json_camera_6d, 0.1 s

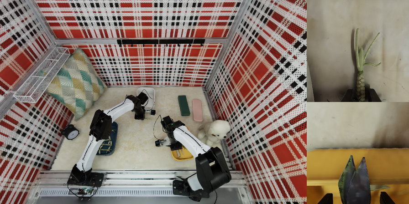R 141 270 828, 20 56 81, -14 -80 59, 51. L -84 123 1008, 19 54 82, -5 84 -55, 16. Camera 892, 0 -61 -79
{"right": {"position": [0.141, 0.270, 0.828], "rotation": [-0.970, 0.231, 0.076, -0.144, -0.796, 0.588], "gripper": 0.051}, "left": {"position": [-0.084, 0.123, 1.008], "rotation": [0.981, -0.065, -0.182, -0.046, 0.837, -0.546], "gripper": 0.016}}

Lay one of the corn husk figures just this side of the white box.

{"right": {"position": [0.141, 0.270, 0.828], "rotation": [-0.970, 0.231, 0.076, -0.144, -0.796, 0.588], "gripper": 0.011}, "left": {"position": [-0.084, 0.107, 0.987], "rotation": [0.980, -0.075, -0.185, -0.035, 0.847, -0.531], "gripper": 0.025}}
